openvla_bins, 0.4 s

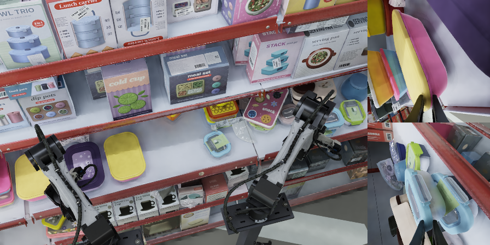R 513 16 1718, 59 -27 76, -35 76 55, 12. L -467 237 1600, -64 -6 76, 51 71 49, 14. Camera 1562, 0 -52 -85

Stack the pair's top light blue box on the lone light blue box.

128 128 128 128 129 128 0 127 117 109 131 122 133 0
